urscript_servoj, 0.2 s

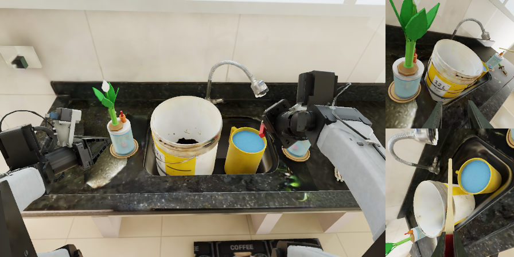R joints -7 65 54 -35 -14 52, 328 -230 262, 70 16 -69, -53 -53 -66, 10. L joints 26 70 26 10 63 6, 309 211 218, 72 -65 -25, -52 -75 41, 32. Camera -120 6 702, 70 -6 -71, -4 -100 4
servoj([-0.1176, 1.1322, 0.9408, -0.6047, -0.2363, 0.9154]) # right
rq_move(227) # right
servoj([0.4467, 1.2142, 0.4550, 0.1672, 1.1020, 0.0982]) # left
rq_move(166) # left

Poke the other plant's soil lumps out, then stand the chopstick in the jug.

servoj([0.0291, 1.0781, 0.8153, -0.4406, -0.2035, 1.1440]) # right
rq_move(255) # right
servoj([0.4632, 1.0624, 0.3938, 0.0686, 1.1387, -0.0289]) # left
